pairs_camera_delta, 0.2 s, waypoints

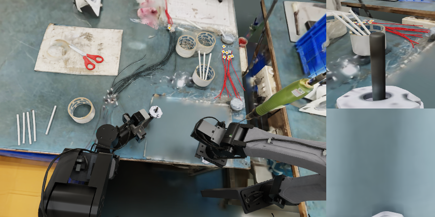R 159 178 747, -12 40 91, 92 39 -5, 55. L -39 26 697, 77 -51 38, 60 78 -16, 7. Camera 744, 13 -39 -91

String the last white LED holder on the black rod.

R: position x=+3 y=+1 z=+1 rotation rx=-0.1 ry=+0.5 rz=-0.2 grip=-9 | L: position x=+0 y=+0 z=+0 rotation rx=-0.1 ry=+0.0 rz=+0.1 grip=-7
